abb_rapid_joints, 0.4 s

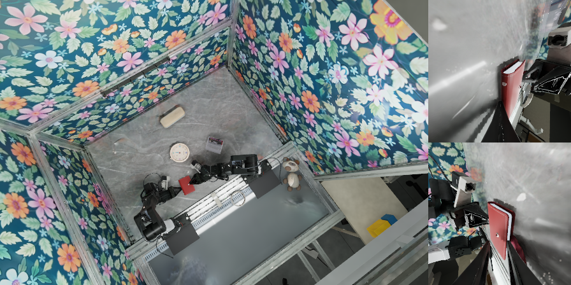R joints 59 105 30 44 -20 77, 161 74 32, 11 86 -49, -6 -49 -87, 30. L joints 0 96 30 -33 54 13, 169 168 13, -11 -81 -58, -9 -57 81, 0. Camera 51 -19 1388, 18 -12 -98, -54 -84 0
T_ROB_R: MoveAbsJ [59.3,105.1,30.4,44.0,-20.1,77.3], vmax, fine, tool0;
T_ROB_R: g_MoveTo 29.6;
T_ROB_L: MoveAbsJ [0.1,96.3,29.6,-32.9,54.2,12.6], vmax, fine, tool0;
T_ROB_L: g_MoveTo 0.0;

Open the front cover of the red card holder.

T_ROB_R: MoveAbsJ [60.0,106.5,32.3,43.0,-19.2,77.4], vmax, fine, tool0;
T_ROB_R: g_MoveTo 30.0;
T_ROB_L: MoveAbsJ [0.1,96.4,29.6,-32.9,54.2,12.6], vmax, fine, tool0;
